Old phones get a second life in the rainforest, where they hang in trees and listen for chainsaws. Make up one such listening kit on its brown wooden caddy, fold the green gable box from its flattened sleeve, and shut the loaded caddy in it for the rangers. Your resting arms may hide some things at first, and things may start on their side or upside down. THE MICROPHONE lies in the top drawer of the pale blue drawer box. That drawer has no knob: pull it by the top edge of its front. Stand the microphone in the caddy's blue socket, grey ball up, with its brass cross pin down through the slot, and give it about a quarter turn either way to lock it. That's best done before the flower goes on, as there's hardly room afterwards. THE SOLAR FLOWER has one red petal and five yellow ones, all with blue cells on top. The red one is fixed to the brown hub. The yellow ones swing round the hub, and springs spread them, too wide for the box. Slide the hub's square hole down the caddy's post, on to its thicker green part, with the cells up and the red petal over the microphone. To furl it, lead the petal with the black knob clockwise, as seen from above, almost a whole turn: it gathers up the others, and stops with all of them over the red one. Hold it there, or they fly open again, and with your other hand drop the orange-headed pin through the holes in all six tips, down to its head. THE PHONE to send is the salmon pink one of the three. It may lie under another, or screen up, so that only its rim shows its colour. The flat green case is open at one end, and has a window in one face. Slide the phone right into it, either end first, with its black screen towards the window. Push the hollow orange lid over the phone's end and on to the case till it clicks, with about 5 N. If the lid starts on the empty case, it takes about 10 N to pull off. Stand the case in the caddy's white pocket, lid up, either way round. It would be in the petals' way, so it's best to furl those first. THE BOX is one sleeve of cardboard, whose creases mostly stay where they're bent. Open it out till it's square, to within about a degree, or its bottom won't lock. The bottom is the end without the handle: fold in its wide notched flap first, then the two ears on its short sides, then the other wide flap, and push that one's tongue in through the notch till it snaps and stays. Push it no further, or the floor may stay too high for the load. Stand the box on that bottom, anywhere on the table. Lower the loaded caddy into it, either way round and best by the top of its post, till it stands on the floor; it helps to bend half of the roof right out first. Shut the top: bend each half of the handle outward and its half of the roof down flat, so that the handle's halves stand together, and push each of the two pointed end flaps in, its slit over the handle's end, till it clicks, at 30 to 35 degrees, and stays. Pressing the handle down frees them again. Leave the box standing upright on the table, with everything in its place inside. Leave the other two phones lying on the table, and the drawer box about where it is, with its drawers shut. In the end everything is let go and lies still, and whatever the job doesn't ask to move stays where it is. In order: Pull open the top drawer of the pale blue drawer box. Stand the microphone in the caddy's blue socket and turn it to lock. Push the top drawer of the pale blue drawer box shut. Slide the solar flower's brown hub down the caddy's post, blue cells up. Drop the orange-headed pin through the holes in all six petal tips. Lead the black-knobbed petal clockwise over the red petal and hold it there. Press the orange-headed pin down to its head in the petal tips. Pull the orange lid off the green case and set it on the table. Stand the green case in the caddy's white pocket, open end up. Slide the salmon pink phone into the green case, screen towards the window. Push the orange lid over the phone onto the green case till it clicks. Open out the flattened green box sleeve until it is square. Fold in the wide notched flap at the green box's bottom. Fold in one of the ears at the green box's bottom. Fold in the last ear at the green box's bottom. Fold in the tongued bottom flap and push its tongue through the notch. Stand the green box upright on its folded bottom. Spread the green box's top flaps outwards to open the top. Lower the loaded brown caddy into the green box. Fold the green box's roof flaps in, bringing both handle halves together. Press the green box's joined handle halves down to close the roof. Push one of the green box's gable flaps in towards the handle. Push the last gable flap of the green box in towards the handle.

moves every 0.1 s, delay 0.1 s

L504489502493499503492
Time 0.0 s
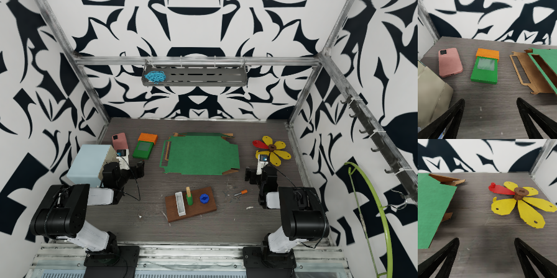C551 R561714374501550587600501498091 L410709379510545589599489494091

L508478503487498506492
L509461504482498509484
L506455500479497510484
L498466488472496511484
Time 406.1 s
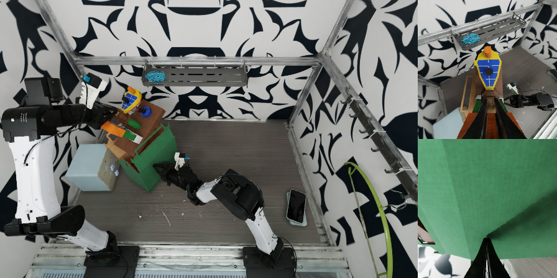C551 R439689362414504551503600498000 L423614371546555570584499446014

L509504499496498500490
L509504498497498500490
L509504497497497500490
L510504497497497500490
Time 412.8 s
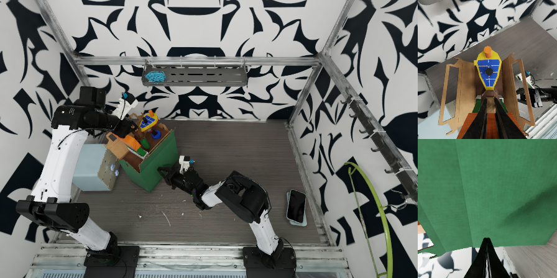C551 R445689358414504551503600498000 L430643378537577553583498445014

L499511497492497506490
L498510496493497505490
L498509494494497505490
L496508492495497504490
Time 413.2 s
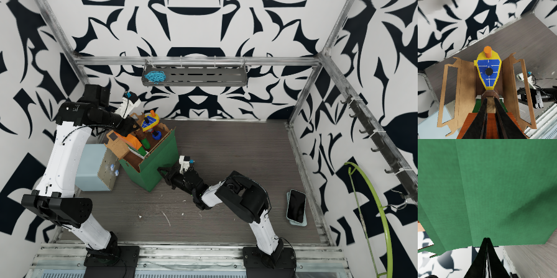C551 R445689358414504551503600498000 L431644379536579551583498444014

L496507492495497504490
L496507492495497504490
L496507492495497504490
L496506492495497503490
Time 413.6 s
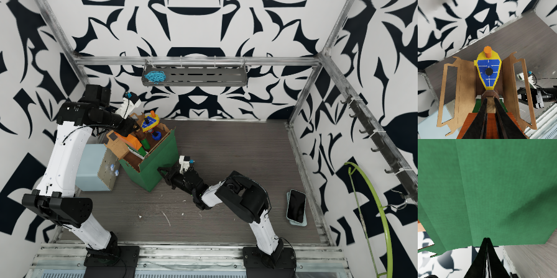C551 R445689358414504551503600498000 L431644379534580550583499445014

L497504494497497502490
L497503496498498501490
L498502498
L499501498
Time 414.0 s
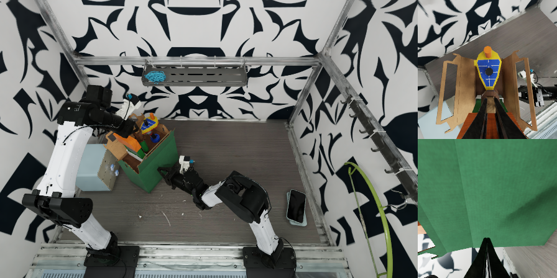C551 R445689358414504551503600498000 L430645377532581549584499446014

L499501498
hold
hold
hold
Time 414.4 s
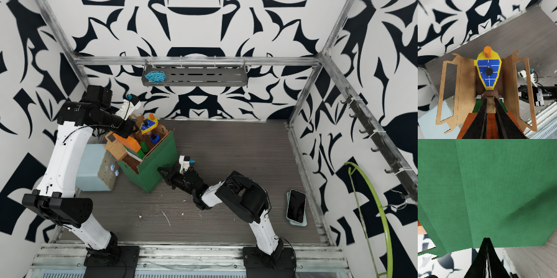C551 R445689358414504551503600498000 L430645377531582548585499447014

hold
L502506501499500501490
L503511503498500501490
L504517505497500502490
L504520506496500502490
L504522508497500502490
L504523510497500502490
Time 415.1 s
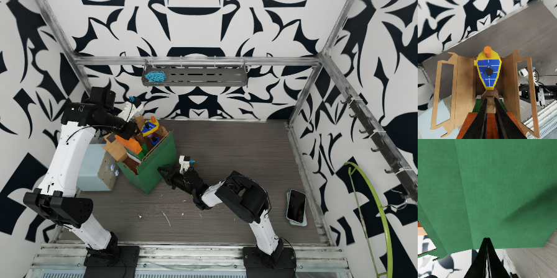C551 R445689358414504551503600498000 L431648377530584546585499447014

L503527510
L502527509
L501527508
L501522506
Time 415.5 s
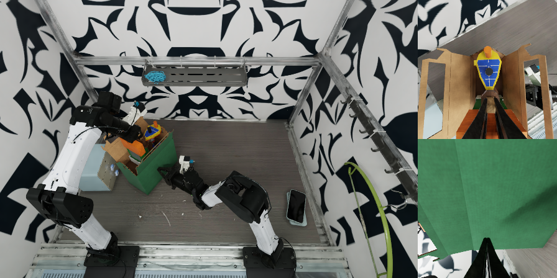C551 R445689358414504551503600498000 L431657378529586541585497447014

L501519505505500500490
L502517504506500500490
L502516503507500499490
L502517505506500499490
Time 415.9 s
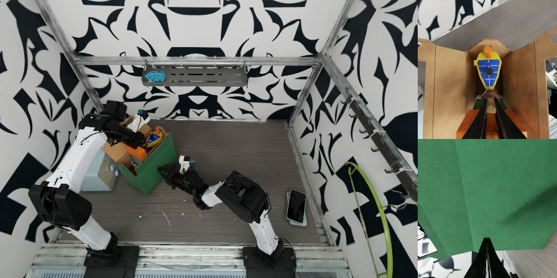C551 R445689358414504551503600498000 L431668378528588539585497447014

L502518506506500499490
L502519506506500499490
L502517506506500499490
L502513505506500499490
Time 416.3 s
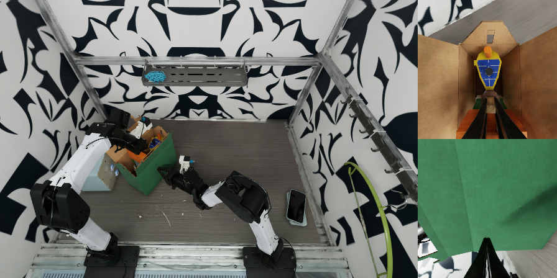C551 R445689358414504551503600498000 L431678378528588539585497447014

L502505506507500499490
L502501505507500499490
L502500505506500499490
L502498504505501499490
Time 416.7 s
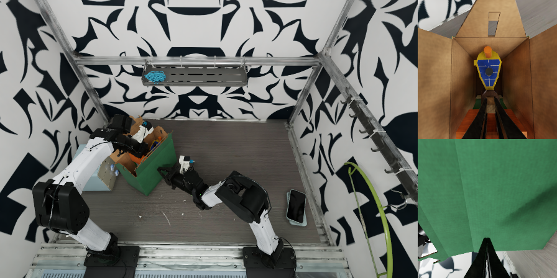C551 R445689358414504551503600498000 L431683378528587540585497447014

L502499503504501500490
L502502502504501500490
L502503501504501500490
L502505501503500500490
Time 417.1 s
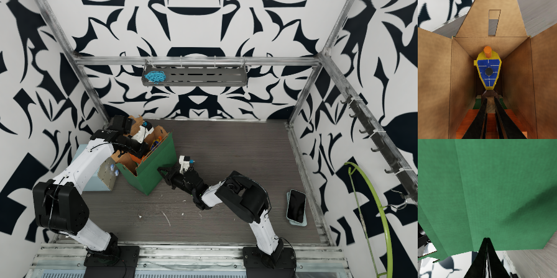C551 R445689358414504551503600498000 L431684379528586542585498447014

L502507501
L501508501
L501508500
L500507499
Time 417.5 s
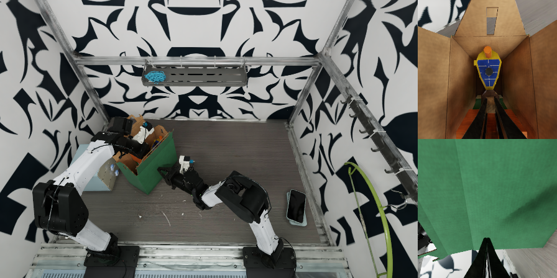C551 R445689358414504551503600498000 L432684380529585544585499447014

L500507498
L500506498
L500506498
L500506498
L499506498
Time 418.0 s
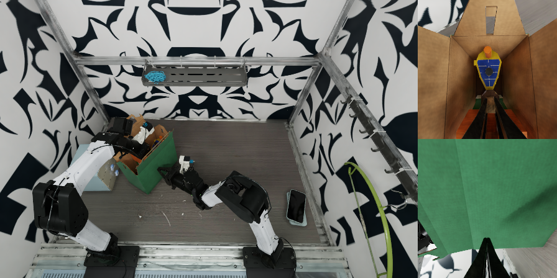C551 R445689358414504551503600498000 L432684380529585545585499447014

L499506499
L499506499
L499506499
L499506499
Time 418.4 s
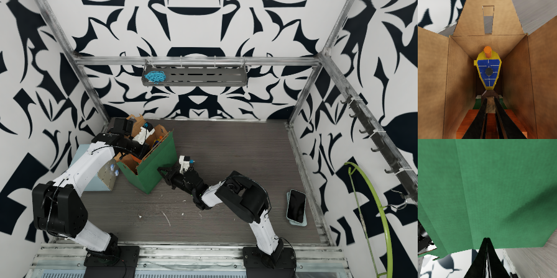C551 R445689358414504551503600498000 L432685379529585545585500447014

L499506499
L500505499
L500505499
L500505499
L500505499
L500505499
L500505499
L500505499
L500505499
L500505499
L500504499
R505488504500504500500 L500505499499501500514
R510475508500508499500 L500504499499501500514
R511463514499511499500 L500504499499500500512
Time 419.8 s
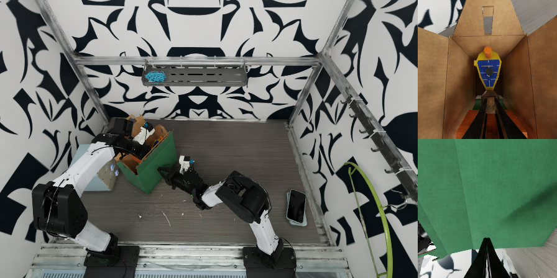C551 R445688358414504552504600497000 L433685380529584546585500447020

R510458519499514498500 L499502496
R506463522498515497500 L497490492497500500500
R504469524497516496500 L495479488497500500500
R503486517497512495500 L494467487
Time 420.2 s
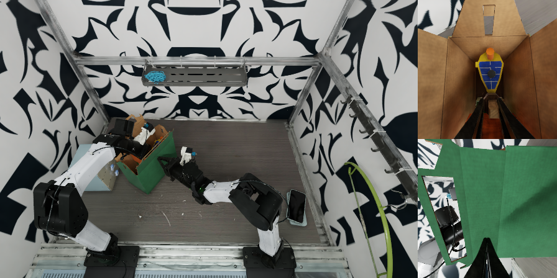C551 R448672363421502561502600499000 L433686380529584546584500447026

R503498510497508496500 L493457487
R503506505497504496500 L493450487
R501506503498502497500 L494446485
R500502502 L495457485
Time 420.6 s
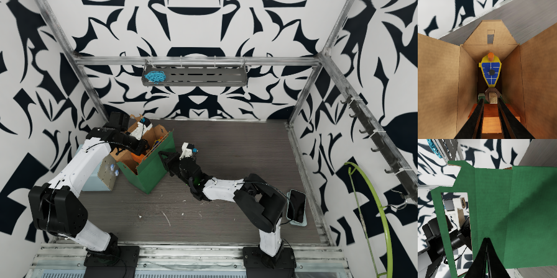C551 R449670366426506567505600496000 L431675380529584546585499447026

L496459484
R499497501 L496462483496501501500
R500496501 L496467485496501501500
R499497500 L490471487499498496500
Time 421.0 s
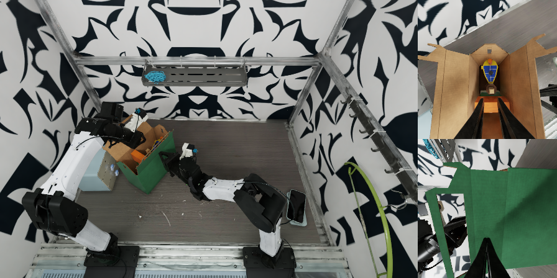C551 R449671367427508568506600495000 L431661379530582548585501447026

R500498500 L483480485498496491500
L476485485501494485500
L477482485506493481500
L481481483509494478500
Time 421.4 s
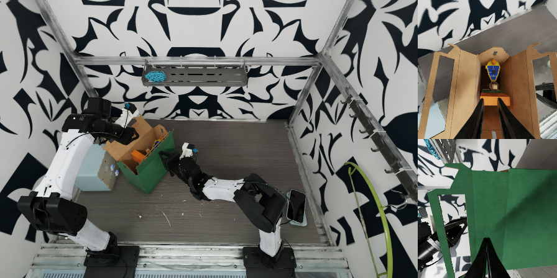C551 R449670367427508568506600495000 L424657378534580550587493452026

L484478486512494476500
L485477490514494476500
L484478490514494476500
L484477489515494476500
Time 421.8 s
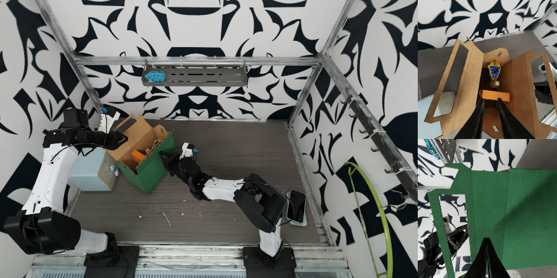C551 R449670367427508568506600495000 L415656374544568559589478460026

L483476488515494476500
L482477486516495476500
L481477485516495477500
L479480483516495477500
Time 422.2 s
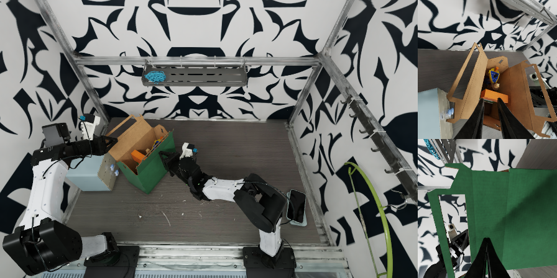C551 R449670367427508568506600495000 L406654370550549571586461467026

L477481481516496477500
L476488480516497477500
L475495480515498477500
L486493485512501484500
